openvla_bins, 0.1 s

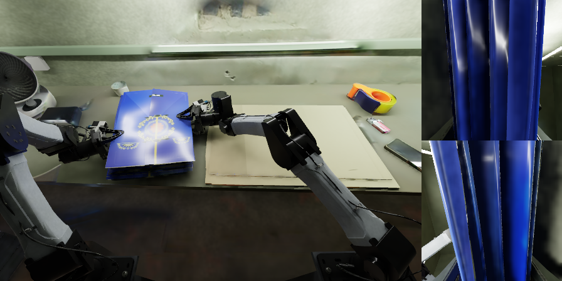R -119 -78 745, -98 7 18, 19 61 77, 61. L -325 -8 674, 88 -31 37, 10 -63 -77, 60. Camera 554, -5 -66 -75

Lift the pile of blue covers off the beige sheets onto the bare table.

128 128 128 128 128 128 158 128 128 128 128 128 128 159
